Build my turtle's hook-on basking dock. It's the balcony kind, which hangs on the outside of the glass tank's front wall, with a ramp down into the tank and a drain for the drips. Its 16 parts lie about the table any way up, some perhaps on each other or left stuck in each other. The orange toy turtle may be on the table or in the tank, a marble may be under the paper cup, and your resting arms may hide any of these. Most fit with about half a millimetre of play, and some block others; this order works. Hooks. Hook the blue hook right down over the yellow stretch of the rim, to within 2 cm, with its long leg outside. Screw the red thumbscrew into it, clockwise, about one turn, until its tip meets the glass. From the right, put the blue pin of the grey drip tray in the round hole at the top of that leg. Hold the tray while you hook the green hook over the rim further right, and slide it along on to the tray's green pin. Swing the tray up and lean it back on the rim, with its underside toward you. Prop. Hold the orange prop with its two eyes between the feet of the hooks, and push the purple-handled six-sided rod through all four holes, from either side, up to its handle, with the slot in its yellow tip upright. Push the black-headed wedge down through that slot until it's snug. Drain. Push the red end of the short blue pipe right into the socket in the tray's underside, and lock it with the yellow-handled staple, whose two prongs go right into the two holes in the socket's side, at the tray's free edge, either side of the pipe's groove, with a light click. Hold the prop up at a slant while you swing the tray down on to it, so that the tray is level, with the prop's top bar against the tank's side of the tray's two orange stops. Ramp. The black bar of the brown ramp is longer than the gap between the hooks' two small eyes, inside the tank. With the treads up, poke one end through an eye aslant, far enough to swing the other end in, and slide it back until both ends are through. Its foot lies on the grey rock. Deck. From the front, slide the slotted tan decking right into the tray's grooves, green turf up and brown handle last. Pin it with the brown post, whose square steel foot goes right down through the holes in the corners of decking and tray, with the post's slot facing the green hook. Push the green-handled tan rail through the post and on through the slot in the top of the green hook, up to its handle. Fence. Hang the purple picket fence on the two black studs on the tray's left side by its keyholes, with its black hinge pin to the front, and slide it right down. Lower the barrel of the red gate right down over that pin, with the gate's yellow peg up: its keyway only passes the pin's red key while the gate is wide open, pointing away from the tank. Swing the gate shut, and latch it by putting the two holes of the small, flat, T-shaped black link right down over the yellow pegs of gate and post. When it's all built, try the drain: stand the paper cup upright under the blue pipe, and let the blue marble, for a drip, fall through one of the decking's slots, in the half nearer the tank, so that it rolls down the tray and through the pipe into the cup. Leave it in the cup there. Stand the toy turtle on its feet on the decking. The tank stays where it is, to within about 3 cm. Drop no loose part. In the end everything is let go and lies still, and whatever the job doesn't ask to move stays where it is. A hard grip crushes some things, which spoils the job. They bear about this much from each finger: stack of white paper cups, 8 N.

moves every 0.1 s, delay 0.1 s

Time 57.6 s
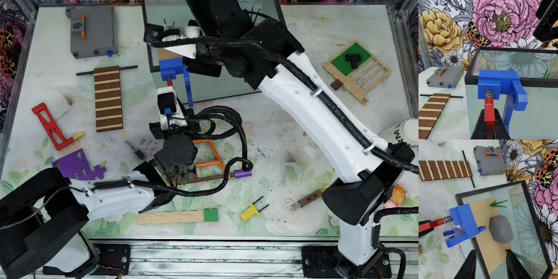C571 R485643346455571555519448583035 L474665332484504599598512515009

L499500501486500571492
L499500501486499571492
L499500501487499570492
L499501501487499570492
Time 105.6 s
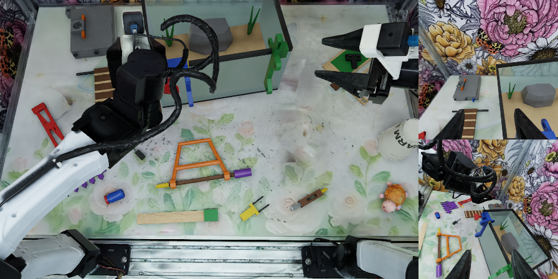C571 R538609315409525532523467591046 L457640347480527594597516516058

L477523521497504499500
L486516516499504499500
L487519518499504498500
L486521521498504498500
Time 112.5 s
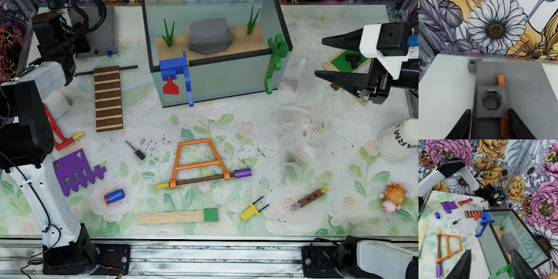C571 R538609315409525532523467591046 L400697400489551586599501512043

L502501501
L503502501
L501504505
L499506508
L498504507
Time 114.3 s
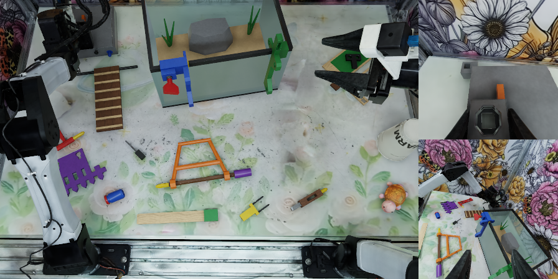C571 R538609315409525532523467591046 L400701406490551586599501511038

L499500500500500500463
L499500500500500500463
L499500500500500500463
L500490500
L500480500
L500466499
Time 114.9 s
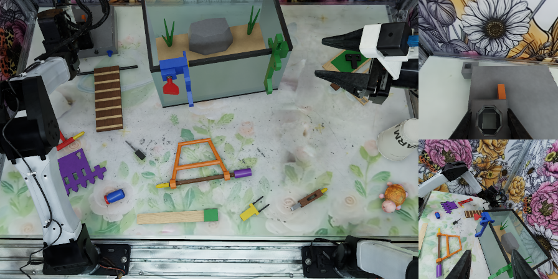C571 R538609315409525532523467591046 L400701406490551585599501511038

L500451499
L500452499
L500454500504500500490
L500456502507500501490
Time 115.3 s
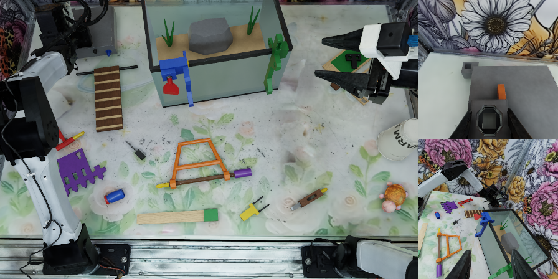C571 R538609315409525532523467591046 L400699404490557581599501512038

L499457504508500501490
L500457505509500501490
L499457505509500501490
L500458506509500501490
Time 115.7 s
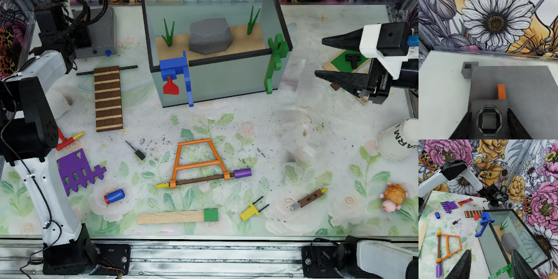C571 R538609315409525532523467591046 L400698404490558581599501512038

L500461507510500501490
L499469507509500501490
L500482507506500500490
L500493505504500500490
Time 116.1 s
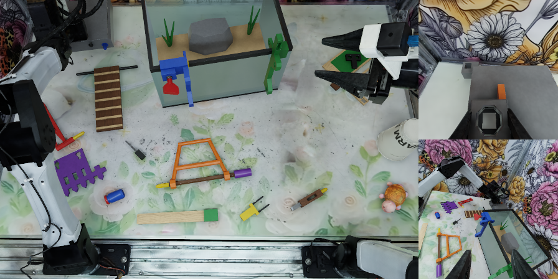C571 R538609315409525532523467591046 L400689405489552584599501512038

L500500503
L500502502
L500503502
L500504501
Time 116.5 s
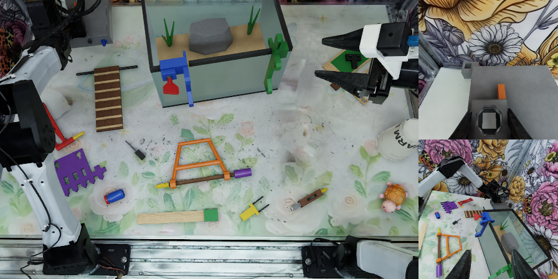C571 R538609315409525532523467591046 L400687406489550586599502512038

L500506500
L500506500
L500506500
L500506500
L500506500
L500506500
R499501486500500500460 L501491495501500500490
R499502472500500500460 L502477491503500501490
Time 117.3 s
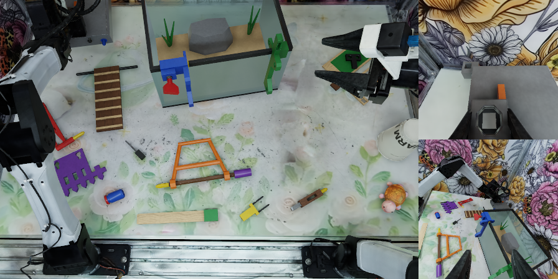C571 R538609315409525532523467591026 L400687406489550586599501512038

R499503460500500499475 L502463486504500501490
R496506462503499498500 L503450481506500501490
R493513470503499496500 L504438479509501502490
R492520478503499495500 L504437477509501502490
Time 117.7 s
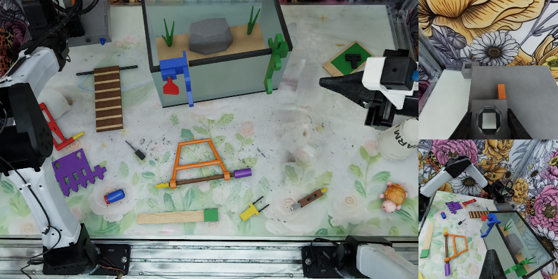C571 R536610302408525532522464591000 L401679402489547588599501512038

R488526491506500493500 L507443476508501502490
R486530500509501491500 L511451475507502502490
R485530506511501491500 L512459475506503503490
R485530514513503491500 L518464477505505504490
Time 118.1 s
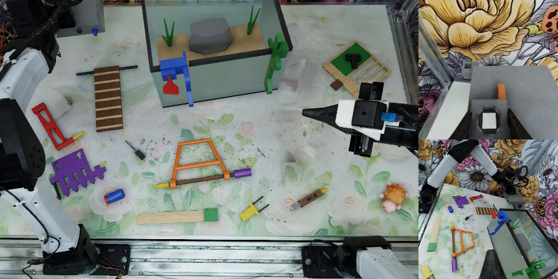C571 R530620296409531529514459590000 L402663396489539591599501512038

R483531519515504492500 L523464479505506505490
R481533521517504492500 L527464480505507505490
R488519520514505495500 L521472484504506504490
R488516522515506496500 L524475484503507505490
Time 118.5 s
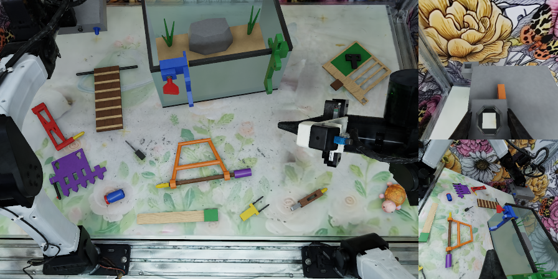C571 R524633298412537530508449586000 L409653392492534594600504507038

R486517522517506497500 L529478483502509506490
R480527520518505496500 L535479480502511508490
R487517519514505498500 L529482483502509506490
R487513522516506499500 L530481481502510506490
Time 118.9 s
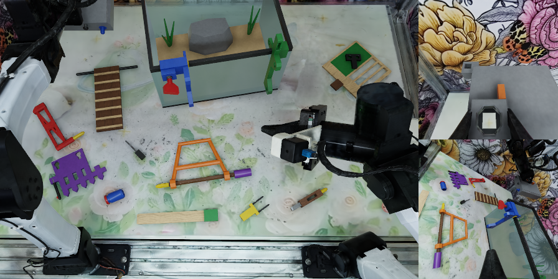C571 R518644300414539534504440580000 L417647389498530595600508500038

R484513523518506501500 L531482479502510507490
R479524521519505500500 L535482476502511508490
R485516519515505500500 L527485480502509507490
R485511522517506502500 L529484479502510507490
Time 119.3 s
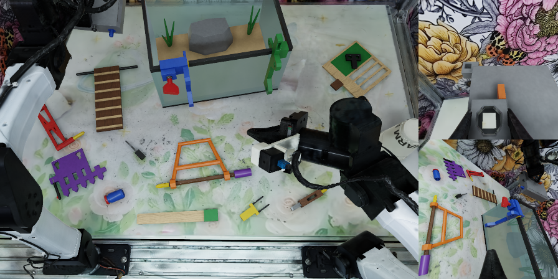C571 R513655303416538539503432573000 L426641384505527596599513491038

R483510523520506504500 L529485476502510507490
R478521521520505503500 L532485473502511508490
R484513518516505503500 L525488477502509507490
R484506520518505505500 L528487476503510507490
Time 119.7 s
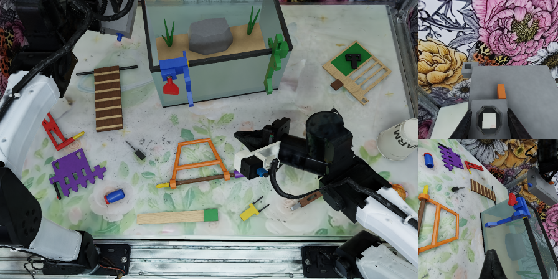C571 R508666306417536543502425566000 L435635379512523596597519483038

R482503521520506508500 L528488474503510507490
R478515520520505508500 L531488471503511508490
R484509517517505507500 L525488476503509507490
R486499520518506509500 L526487473504510507490
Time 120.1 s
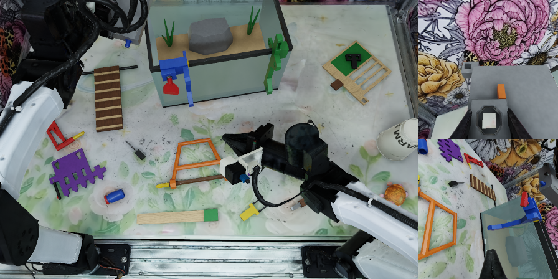C571 R502677308418532547502420559000 L443631373520520596594525475038

R484492524520506512500 L526489471504511508490
R481502524519505512500 L530490467504512509490
R485506528516505510500 L533487464505513509490
R488495532516505511500 L533486461505513509490
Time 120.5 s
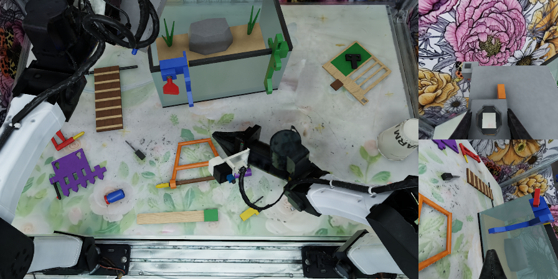C571 R497686314418525552506414551000 L452626365528516595589532468038

R489485537517505512500 L531488461505513509490
R490477545515504511500 L528492461506513510490
R496478551513503509500 L527495461506513510490
R499480551510502507500 L526498461505512510490
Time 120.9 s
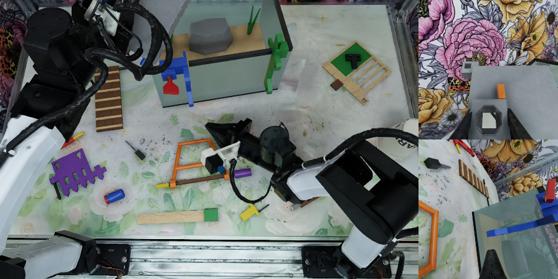C571 R494686326419515557513411543000 L461620353539511591582540460038

R499486533507501505500 L528498462506514512490
R498492515504499503500 L530499462507515513490
R499495503503499502500 L522503472505512512490
R498496502503499502500 L523509479504512514490
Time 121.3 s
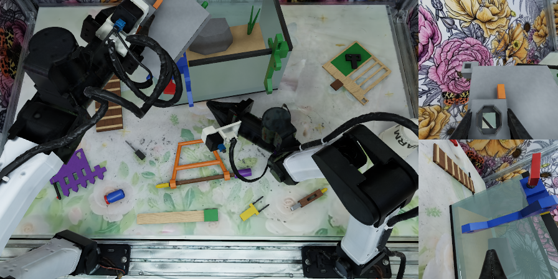C571 R494684334419511558516409539000 L470615342551506586572551453038

R499496503503500502500 L526514484503513517490
R499496503503500502500 L530519489503515520490
R499496503502500502500 L534521493503517522490
R500495503 L535521498504517522490
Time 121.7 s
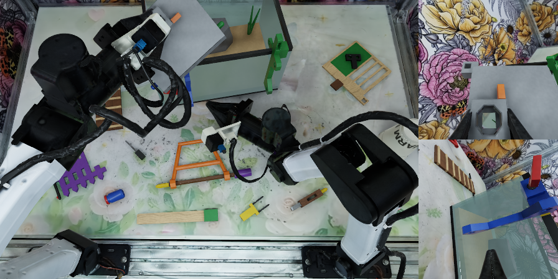C571 R494684334419510558516409538000 L478618339560511579558562447038

R500495502 L535520499505518522490
R500498501 L534519496506519521490
L534518495507520521490
L535519493507520519490
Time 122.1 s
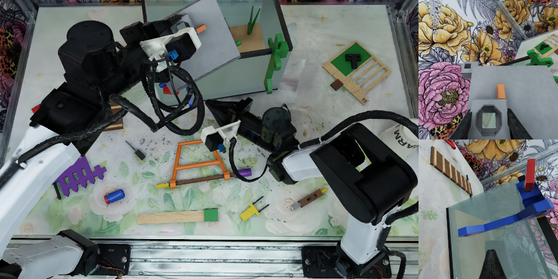C571 R494683334419508558518409537000 L488623340569520569536574443038

L537522492507520518490
L540525492506516515490
L540526493504513512490
L534523494503509508490
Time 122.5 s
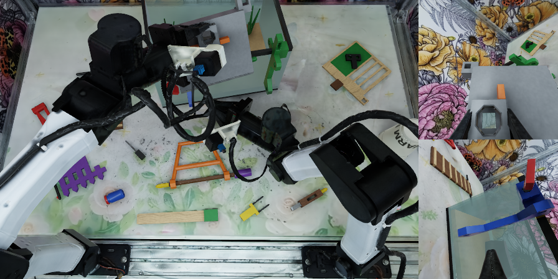C571 R494683334419508558518409537000 L500630338577526558516581443038

L526518501503505505490
L518512506504502503490
L514509509504500501490
L511507509503500501490
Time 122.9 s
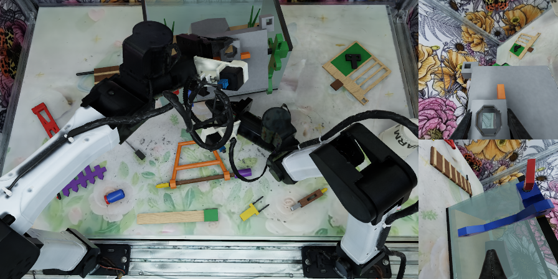C571 R494683334419508558518409537000 L507637338578530555510581442038

L507504509503500500490
L504502508503500500490
L502501509503500500490
L500501509503500500490
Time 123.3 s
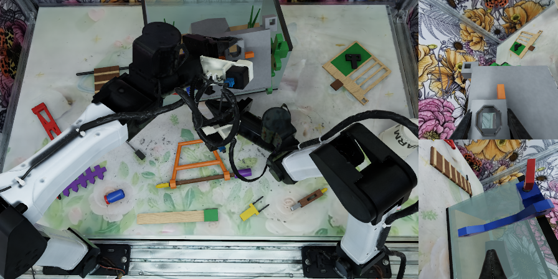C571 R494683334419508558518409537000 L509639340578529555510581443038

L500502509
L499503510
L499501508
L499500506
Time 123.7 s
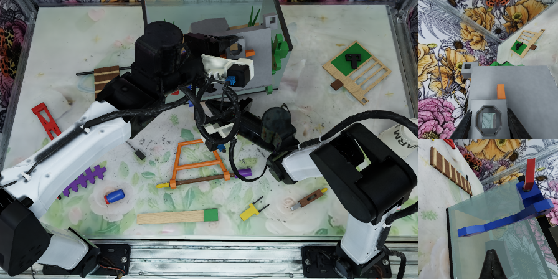C571 R494683334419508558518409537000 L509640342578529556510581443038

L500497503503502501490
L500496502503502501490
L500497502502502501490
L500498502
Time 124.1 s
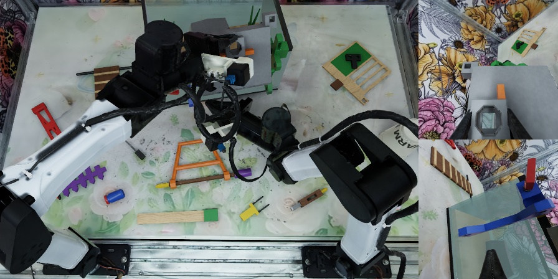C571 R494683334419508558518409537000 L509640342578528556510582444038

hold
hold
L501503499
L501502499
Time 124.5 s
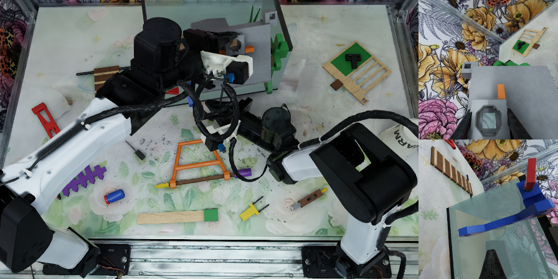C571 R494683334419508558518409537000 L509639343578528555509583445038

L500502499
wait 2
L499504503
L499507507
L499510511
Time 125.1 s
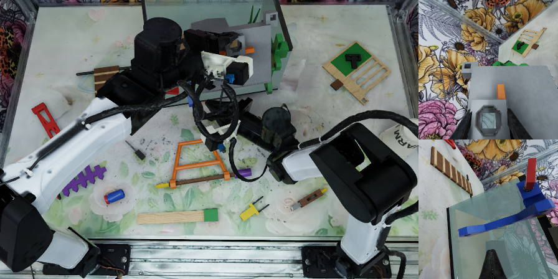C571 R494683334419508558518409537000 L509640343579528555509583445038

L499510513501500501490
L499505509
L500498507503501499490
L500494505503501498490
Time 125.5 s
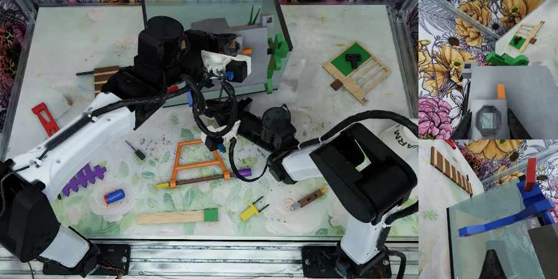C571 R494683334419508558518409537000 L509645347578532555507582443038

L501494506503501498490
L500496506503500498490
L498498504
L496497502
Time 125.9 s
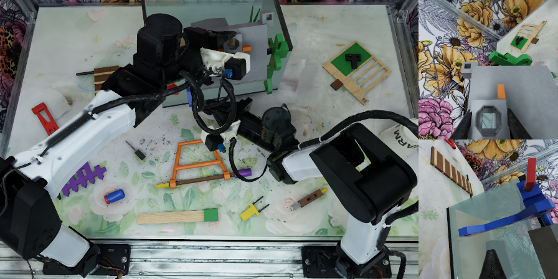C571 R494683334419508558518409537000 L509645348578530555507582444038

L496497501
L496499500
L496499498
L496500497
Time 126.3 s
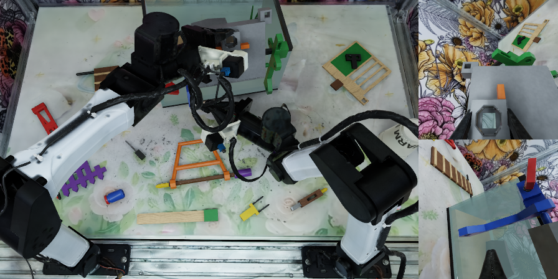C571 R494683334419508558518409537000 L508644349578529555508583444038

L497500497
L497500497
L497500496
L497500496
L497500497
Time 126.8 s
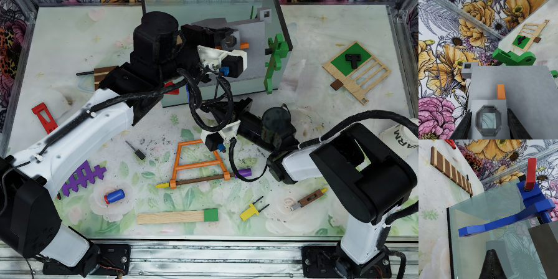C571 R494683334419508558518409537000 L507644349578529555508583445038

L497499497
L497497497
L498496498
L498496499
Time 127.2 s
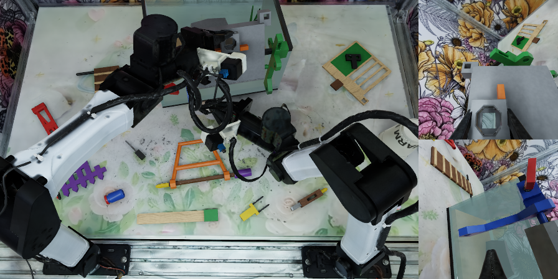C571 R494683334419508558518409537000 L507645348579528554508583445038

L498497500
hold
hold
L500502500
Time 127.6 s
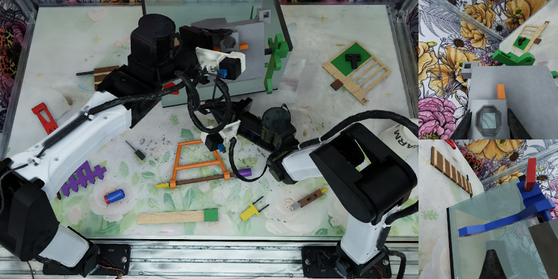C571 R494683334419508558518409537000 L507643348579528555509583446038

L500502500
L500502500
L500502500
L500502500
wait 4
L499500499
hold
L498500498
L497500498
L496500498
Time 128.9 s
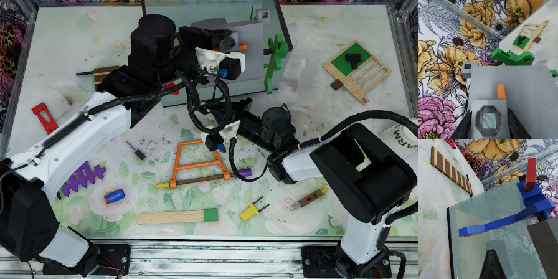C571 R494683334419508558518409537000 L506644348578528555508583445038

L497500499
L497500500
L498500500
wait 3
L497500499
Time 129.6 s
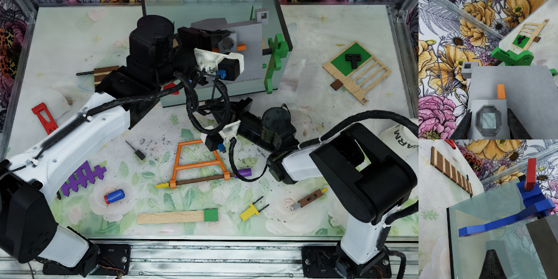C571 R494683334419508558518409537000 L506644348578528556508583445038

L496500499
L496500498499501499490
L496500498
L498500498
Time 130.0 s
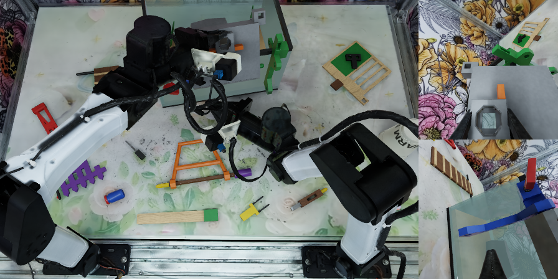C571 R494683334419508558518409537000 L504644348578528556509583445038

hold
hold
hold
hold
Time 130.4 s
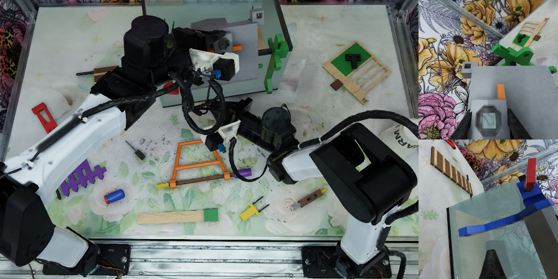C571 R494683334419508558518409537000 L504644348578528556509583445038

hold
hold
hold
hold
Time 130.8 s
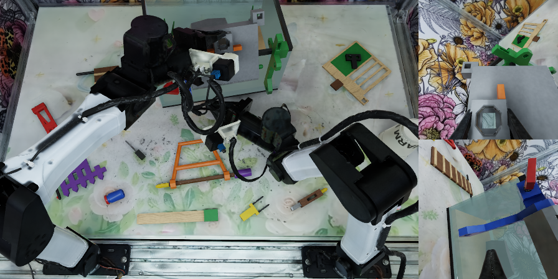C571 R494683334419508558517409537000 L504644347579528555509583445038

R501500485
R501500470
R503499460
R505489459498501501500
R510479465497503503500
R518477478491505504500
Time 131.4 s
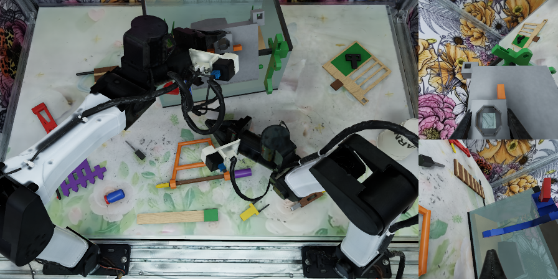C571 R494685320418512556514410542000 L504644347579528555509583445038

R523484486485505502500
R526491497479505500500
R529498503474505499500
R530504505470505498500
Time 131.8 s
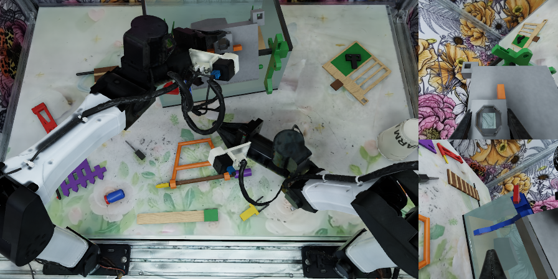C571 R501676319421516559521416551000 L504644347579528555509583445038

R527504503469503499500
R524501501469502501500
R524501499469502502500
R523501498469503503500
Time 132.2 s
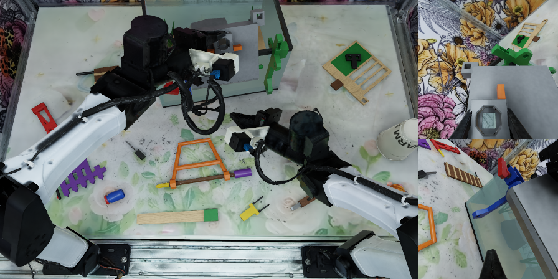C571 R510674323424529558527433569000 L504644347579528555509583445038

R522500496469503504500
R522497496470503506500
R522495496471504507500
R521494495471504508500
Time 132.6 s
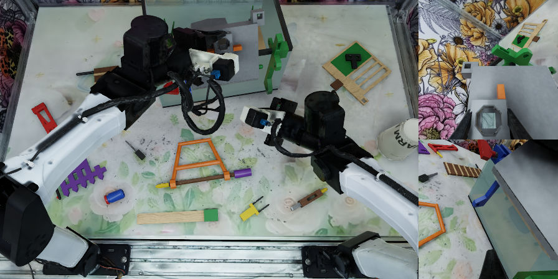C571 R518673325426541554535455582000 L504644347579528555509583445038

R519492494472504508500
R519490494473504509500
R519490494473505510500
R519491494473505510500
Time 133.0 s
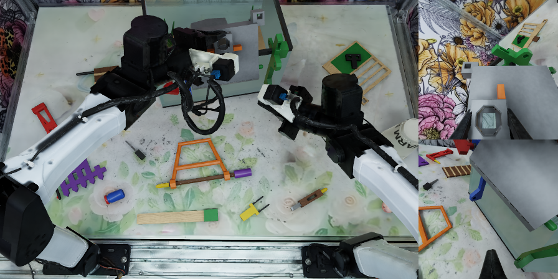C571 R526670328427547550545478587000 L504644347579528555509583445038

R518492494473505511500
R517493495473505511500
R517494494473505512500
R516494494473506513500
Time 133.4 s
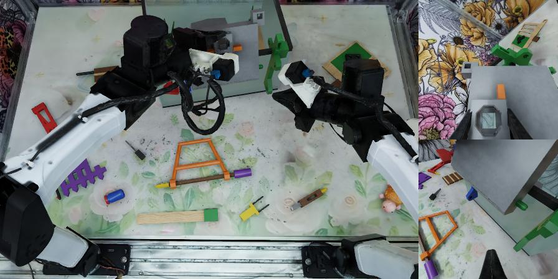C571 R533667330427550546554502584000 L504644347579528555509583445038

R516493494473506513500
R514492498475506513500
R512491502477505513500
R508492513481504512500
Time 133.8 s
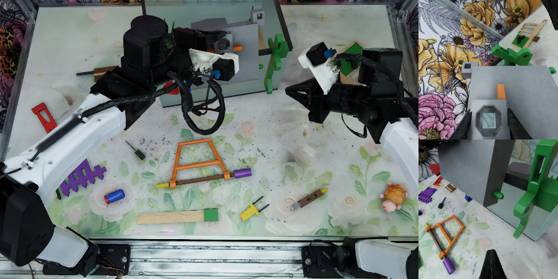C571 R540665332425552542560526575000 L504644347579528555509583445038

R505493519485502510500
R501495515489501508500
R499495513493500506500
R498495510495499505500
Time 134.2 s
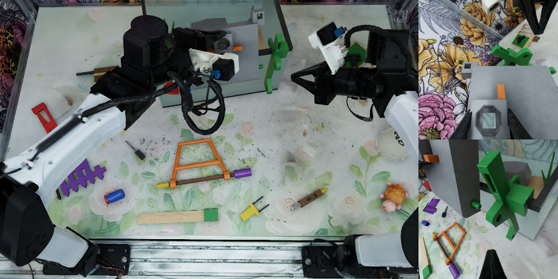C571 R542664340424551539562539569000 L504644347579528555509583445038

R498494513497498504500
R498495511498498503500
R498495508498498503500
R498495505498498503500
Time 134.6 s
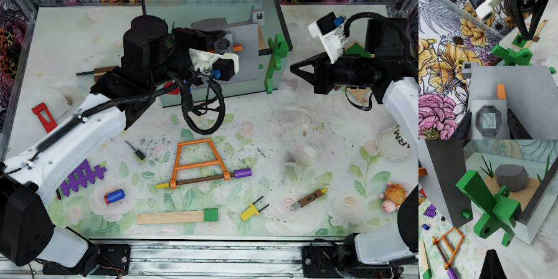C571 R542664346423551539561540568000 L504644347579528555509583445038

R498495504498498503500
R498495504498498503500
R498496504498499503500
R498496503498499503500
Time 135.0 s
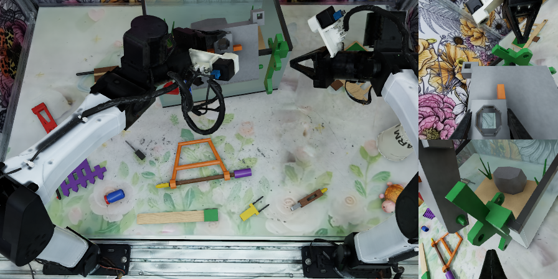C571 R542664349423551538561541568000 L504644347579528555509583445038

R498496500499498503500
R498496498499498503500
R498496497499498502500
R499495496499498502500
